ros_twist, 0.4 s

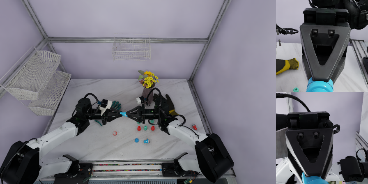R 223 -11 250, 2 100 -6, -1 -6 -100, 24. L 223 36 255, 4 -100 -7, -100 -4 1, 17. Camera -128 -52 866, 64 -1 -77, -1 -100 1

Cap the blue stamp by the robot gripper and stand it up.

right_twist: {linear: {x: 0.001, y: 0.004, z: 0.000}, angular: {x: 0.26, y: 0.00, z: -0.01}}
right_gripper: {position: 0.000}
left_twist: {linear: {x: 0.002, y: -0.005, z: -0.016}, angular: {x: -0.27, y: 0.00, z: 0.01}}
left_gripper: {position: 0.000}
